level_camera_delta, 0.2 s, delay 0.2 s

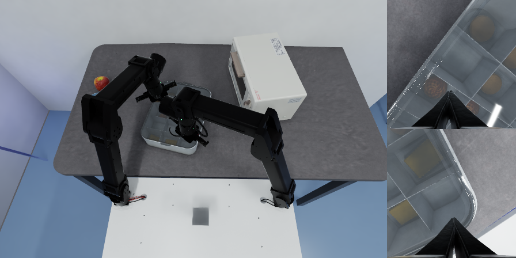R -31 774 376, 1 100 -3, 73 -3 -68, 0. L -154 785 571, 7 99 15, 92 -12 38, 0. Camera 885, -1 88 48, 100 2 0

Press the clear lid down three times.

R500500507502501500500 L495507497497499503500
